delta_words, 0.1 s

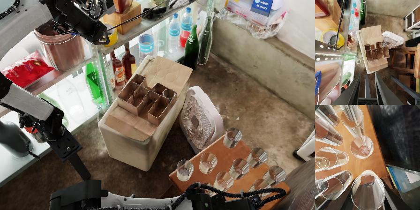R 191 765 138, 43 89 18, 33 3 -94, 50. L -180 587 660, 38 86 33, 74 -7 -67, 32. Camera 960, 0 83 56, 100 0 0

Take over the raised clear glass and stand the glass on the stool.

R right 14 down 4 near 2 cw 1 tipright 5 close 44 L left 13 down 12 away 4 tipnear 3 ccw 4 tipleft 4 close 1
